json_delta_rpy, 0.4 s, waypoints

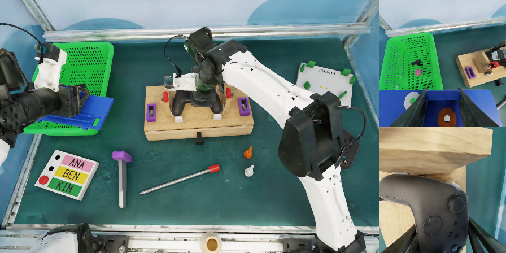R 444 20 97, 28 27 -92, 96 -1 29, 72. L 343 317 246, 73 -14 -67, -19 -98 0, 52. Camera 2 6 708, 47 5 -88, 2 -100 -5

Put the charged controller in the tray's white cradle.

{"right": {"position": {"x": 2.1, "y": -4.0, "z": -6.0}, "rotation": {"roll": 0.4, "pitch": 0.1, "yaw": -0.6}, "grip": 0.67}, "left": {"position": {"x": 0.1, "y": -0.1, "z": 0.5}, "rotation": {"roll": 0.2, "pitch": -0.3, "yaw": 0.3}, "grip": 0.51}}
